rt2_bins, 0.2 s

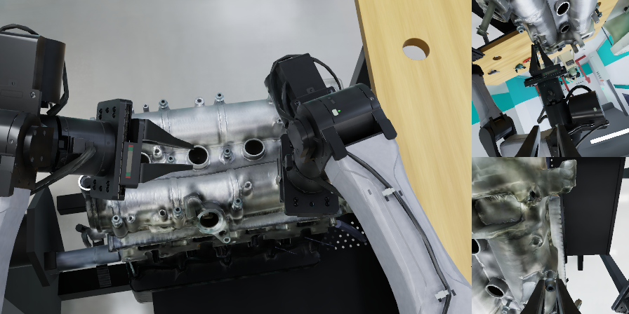R 318 -96 215, 10 5 -99, -99 -3 -10, 12. L 299 51 371, 15 -85 -51, 91 -8 40, 19. Camera 0 2 987, 44 -2 -90, -1 -100 1

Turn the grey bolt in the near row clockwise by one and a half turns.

0 128 128 128 128 127 129 238 128 128 128 128 128 128 199
